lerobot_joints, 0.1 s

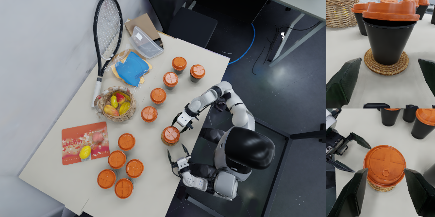R joints -58 -56 21 -31 70 65 19, 257 -9 148, 25 76 -60, 95 -31 -1, 48. L joints 15 9 9 -30 -5 8 -51, 221 77 55, 70 -69 -16, -70 -71 1, 78. Camera 277 126 955, 11 -24 -96, -91 -41 0
{"right_j1.pos": -57.6, "right_j2.pos": -55.7, "right_j3.pos": 21.3, "right_j4.pos": -30.9, "right_j5.pos": 70.1, "right_j6.pos": 64.7, "right_j7.pos": 18.8, "right_grip.pos": 59, "left_j1.pos": 15.4, "left_j2.pos": 8.7, "left_j3.pos": 9.0, "left_j4.pos": -30.1, "left_j5.pos": -5.0, "left_j6.pos": 8.0, "left_j7.pos": -51.1, "left_grip.pos": 95}

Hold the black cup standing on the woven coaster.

{"right_j1.pos": -58.7, "right_j2.pos": -53.7, "right_j3.pos": 22.7, "right_j4.pos": -29.6, "right_j5.pos": 69.7, "right_j6.pos": 65.0, "right_j7.pos": 18.0, "right_grip.pos": 6, "left_j1.pos": 7.7, "left_j2.pos": 6.4, "left_j3.pos": 3.1, "left_j4.pos": -25.4, "left_j5.pos": 1.1, "left_j6.pos": 10.7, "left_j7.pos": -46.4, "left_grip.pos": 96}
